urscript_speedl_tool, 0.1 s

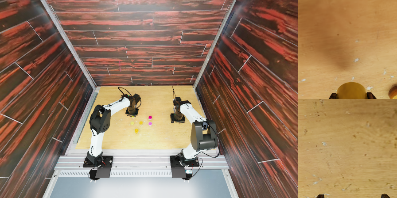R 218 796 383, 1 100 -1, 100 -1 0, 55. L -142 838 462, 1 100 0, 99 -1 -14, 30. Camera 884, 0 79 62, 100 0 0

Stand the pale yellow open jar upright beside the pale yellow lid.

speedl(in_tool([0.000, 0.000, 0.000, 0.00, 0.00, 0.00]), a=5) # right
rq_move(99) # right
speedl(in_tool([-0.002, -0.003, 0.023, 0.00, 0.00, 0.00]), a=5) # left
rq_move(203) # left
